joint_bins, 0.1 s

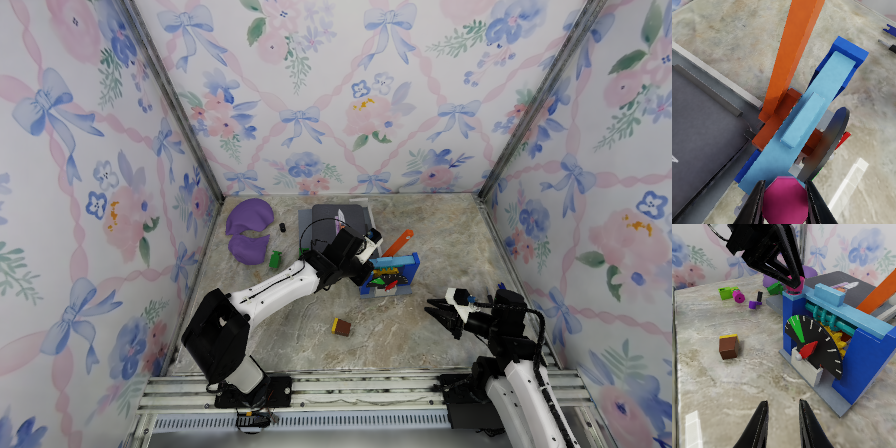R joints -8 28 12 -21 -63 -34, 179 -180 157, 49 83 -26, 86 -51 0, 23. L joints -45 89 66 -22 7 1, 298 -14 179, 41 -58 -71, -77 -64 8, 27. Camera -116 85 900, 62 -1 -78, -1 -100 0

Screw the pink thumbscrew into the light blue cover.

128 128 128 128 128 128 63 134 134 137 118 145 149 40
